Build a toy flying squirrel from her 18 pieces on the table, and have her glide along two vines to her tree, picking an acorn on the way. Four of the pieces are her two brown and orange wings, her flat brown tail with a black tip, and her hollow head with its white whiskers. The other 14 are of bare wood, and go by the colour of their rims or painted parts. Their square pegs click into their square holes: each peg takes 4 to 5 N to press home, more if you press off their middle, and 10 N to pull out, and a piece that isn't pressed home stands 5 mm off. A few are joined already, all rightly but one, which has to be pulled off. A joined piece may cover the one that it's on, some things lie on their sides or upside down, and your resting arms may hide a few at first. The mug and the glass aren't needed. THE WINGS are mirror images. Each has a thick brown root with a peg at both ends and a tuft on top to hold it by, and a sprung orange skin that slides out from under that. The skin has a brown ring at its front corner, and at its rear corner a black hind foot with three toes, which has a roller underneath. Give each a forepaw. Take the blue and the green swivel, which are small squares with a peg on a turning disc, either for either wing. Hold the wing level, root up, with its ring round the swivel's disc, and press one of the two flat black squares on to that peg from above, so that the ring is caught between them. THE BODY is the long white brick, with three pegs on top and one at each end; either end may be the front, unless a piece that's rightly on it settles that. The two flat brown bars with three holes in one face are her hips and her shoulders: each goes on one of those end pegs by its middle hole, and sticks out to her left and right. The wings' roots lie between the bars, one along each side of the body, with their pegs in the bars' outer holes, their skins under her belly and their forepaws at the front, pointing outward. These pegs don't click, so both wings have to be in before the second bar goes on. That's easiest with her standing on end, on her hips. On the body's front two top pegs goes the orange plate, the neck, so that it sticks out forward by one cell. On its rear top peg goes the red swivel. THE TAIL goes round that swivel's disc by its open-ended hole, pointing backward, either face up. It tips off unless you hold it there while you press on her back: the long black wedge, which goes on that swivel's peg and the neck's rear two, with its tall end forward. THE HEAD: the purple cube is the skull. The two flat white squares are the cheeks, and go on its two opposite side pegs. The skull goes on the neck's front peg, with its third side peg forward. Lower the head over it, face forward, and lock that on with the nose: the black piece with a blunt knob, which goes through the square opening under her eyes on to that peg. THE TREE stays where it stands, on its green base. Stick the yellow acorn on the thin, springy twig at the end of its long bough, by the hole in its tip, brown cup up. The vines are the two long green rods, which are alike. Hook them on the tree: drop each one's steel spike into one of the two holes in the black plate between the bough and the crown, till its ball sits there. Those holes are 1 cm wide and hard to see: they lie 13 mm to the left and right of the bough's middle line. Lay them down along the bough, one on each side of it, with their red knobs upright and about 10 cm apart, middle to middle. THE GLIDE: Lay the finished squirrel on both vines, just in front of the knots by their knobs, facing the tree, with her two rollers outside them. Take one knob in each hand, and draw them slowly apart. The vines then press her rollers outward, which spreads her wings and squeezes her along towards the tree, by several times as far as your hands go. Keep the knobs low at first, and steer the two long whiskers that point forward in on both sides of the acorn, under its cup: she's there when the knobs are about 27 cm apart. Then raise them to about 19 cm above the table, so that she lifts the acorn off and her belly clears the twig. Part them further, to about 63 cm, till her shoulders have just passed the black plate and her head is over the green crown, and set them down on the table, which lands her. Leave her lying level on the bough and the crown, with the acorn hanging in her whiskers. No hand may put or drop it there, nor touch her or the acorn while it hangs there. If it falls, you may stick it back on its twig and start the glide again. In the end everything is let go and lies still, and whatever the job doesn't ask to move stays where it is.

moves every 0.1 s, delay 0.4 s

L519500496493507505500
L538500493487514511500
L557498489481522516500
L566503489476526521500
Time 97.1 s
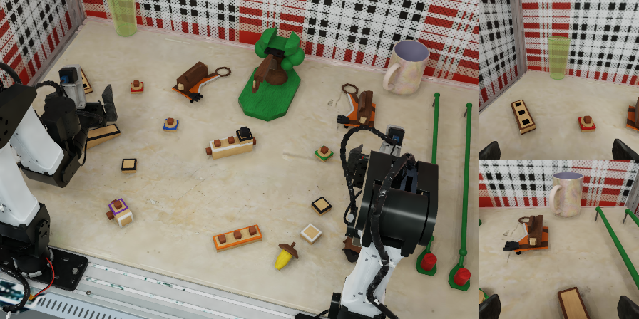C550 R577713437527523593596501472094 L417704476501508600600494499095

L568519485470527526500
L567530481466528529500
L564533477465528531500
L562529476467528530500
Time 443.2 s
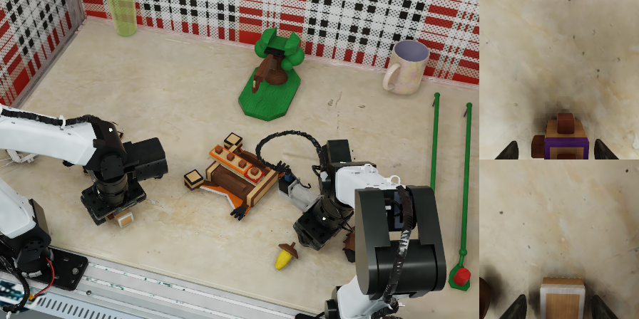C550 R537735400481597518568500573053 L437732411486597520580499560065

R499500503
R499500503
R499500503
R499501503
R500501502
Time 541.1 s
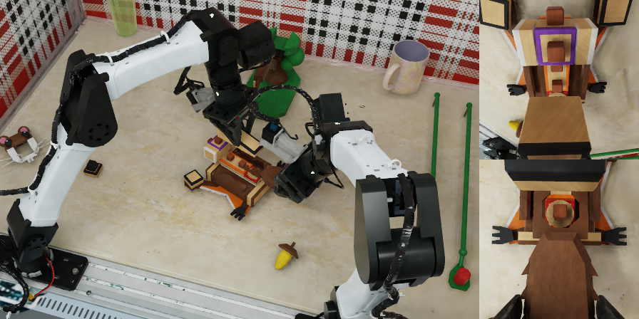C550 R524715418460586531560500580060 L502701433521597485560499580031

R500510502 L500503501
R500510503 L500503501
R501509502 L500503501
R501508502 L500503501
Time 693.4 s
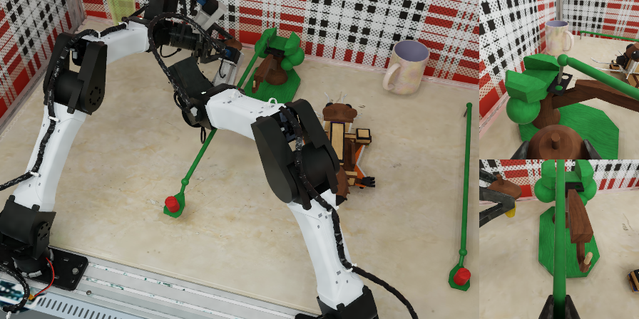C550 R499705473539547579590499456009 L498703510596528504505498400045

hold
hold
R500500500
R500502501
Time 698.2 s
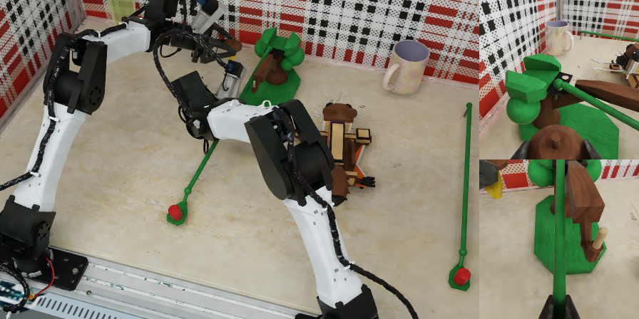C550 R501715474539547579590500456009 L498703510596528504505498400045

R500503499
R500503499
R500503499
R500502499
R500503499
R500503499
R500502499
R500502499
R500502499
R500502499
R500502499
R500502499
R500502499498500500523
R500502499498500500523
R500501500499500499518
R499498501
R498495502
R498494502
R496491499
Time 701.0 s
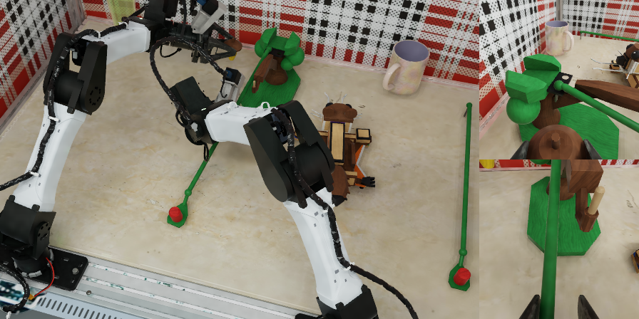C550 R501717468539553575590494458031 L498703510596528504505498400045

R557451489505496503500
R554451489505494503500
R552451490505493503500
R552452489505492502500
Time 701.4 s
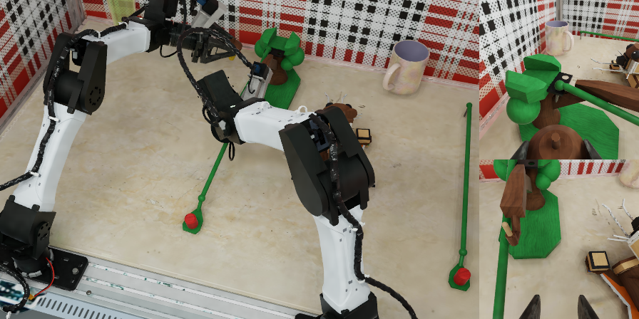C550 R517705459539554575590495457031 L498703510596528504505498400045

R552457489505492502500
R551463487504491501500
R551474487503491500500
R549482487502490500500
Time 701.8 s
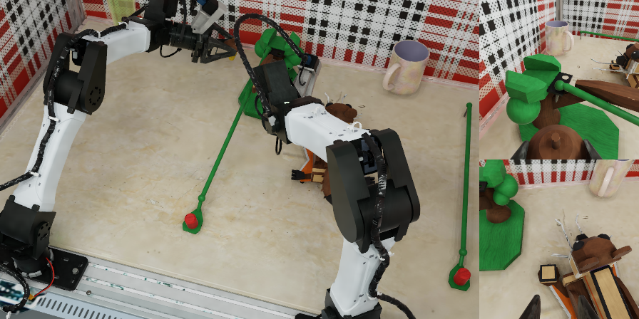C550 R539696454537556574590496457031 L498703510596528504505498400045

R548493488502490499500
R547498490503489499500
R547504492505489499500
R547504495507489498500
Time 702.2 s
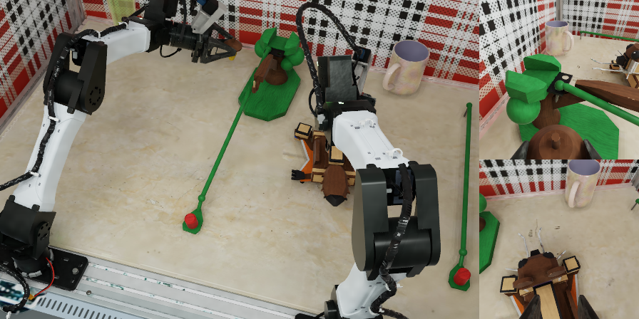C550 R560689449535558574591499458031 L498703510596528504505498400045

R547503498509488497500
R548504501509488497500
R550508502509488496500
R551511502508488496500
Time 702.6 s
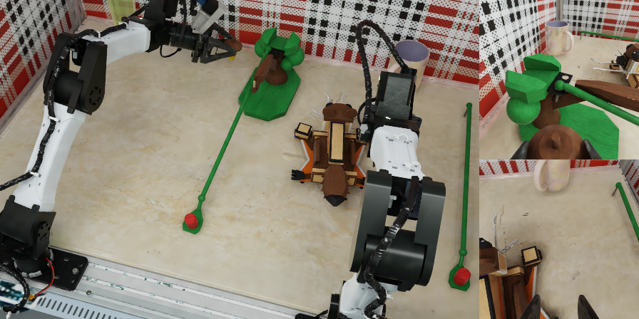C550 R581698441531564570592499460031 L498703510596528504505498400045

R551510502508488495500
R553509502507488494500
R551505507508489493500
R551499512509489491500
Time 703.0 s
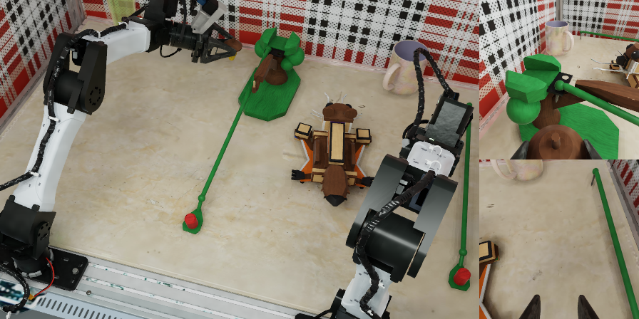C550 R600707435527566570593502462031 L498703510596528504505498400045

R538493524510490490500
R527491531509491490500
R515487532508493491500
R510484529508494491500
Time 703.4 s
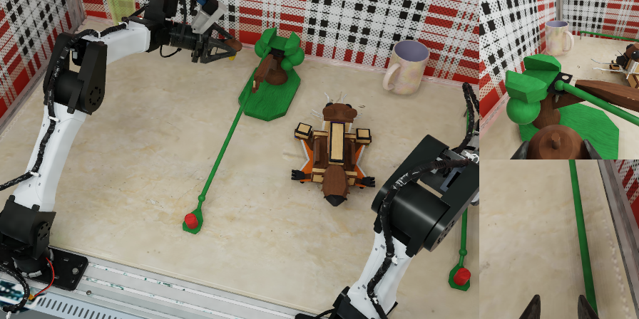C550 R617720430522568570594505466031 L498703510596528504505498400045

R506480525508495492500
R505478521507496492500
R505478519507496493500
R505478518507496493500
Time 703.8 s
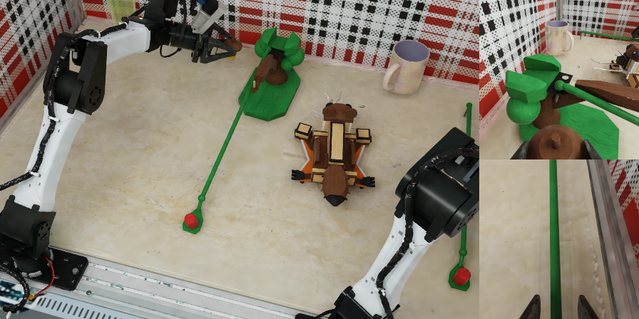C550 R625726432520567572595504469031 L498703510596528504505498400045

R504478518506496493500
R504479517506496493500
R504479517506497494500
R504480517506497494500
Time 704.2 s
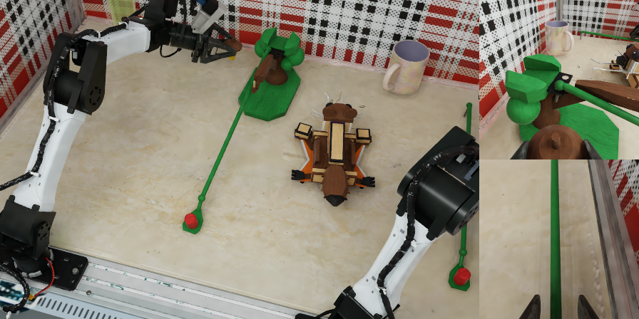C550 R625726434520566572595504470031 L498703510596528504505498400045

R504480517506497494500
R504480517506497494500
R504480517506497494500
R504480517506497494500
R503482514505497494500
R502488509504498496500
R501494503
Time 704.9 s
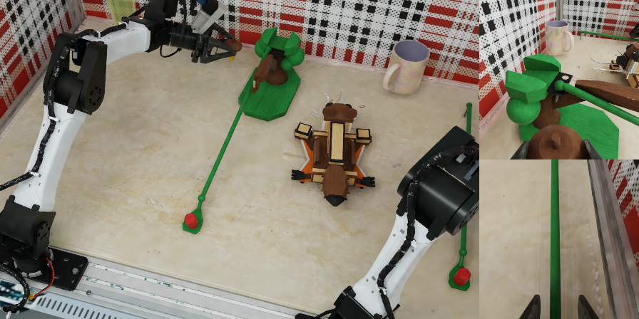C550 R625725434520565573596503471031 L498703510596528504505498400045

R500497501
R500497501
R500498500
hold
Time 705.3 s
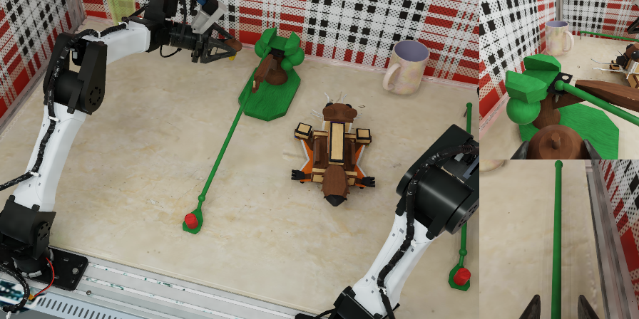C550 R626721438521561576596500473031 L498703510596528504505498400045

hold
R500501503
R500504506
R501509512
R502513516
R504510513
R505508511
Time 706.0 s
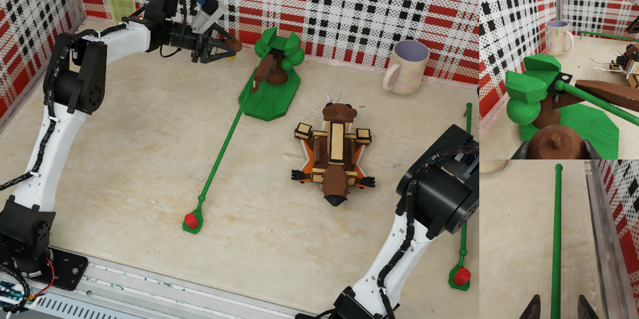C550 R626721439521560577596500473031 L498703510596528504505498400045

R507505509500503499500
R508504510500504499500
R507503507500504500500
R506504505500504500500
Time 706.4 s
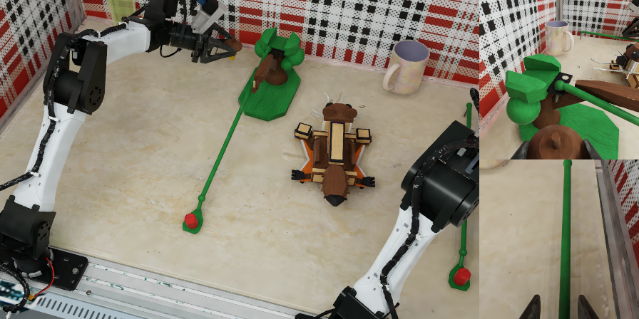C550 R625725443519561577597500476031 L498703510596528504505498400045

R507504505500503500500
R507505506500503500500
R506504505500503500500
R505503504499503500500
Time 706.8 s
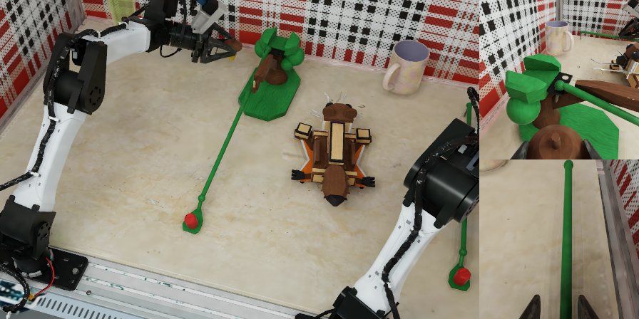C550 R626727446519560577597500476031 L498703510596528504505498400045

R505503503499503500500
R505502502499503499500
R504503500499503500500
R503503499499503500500
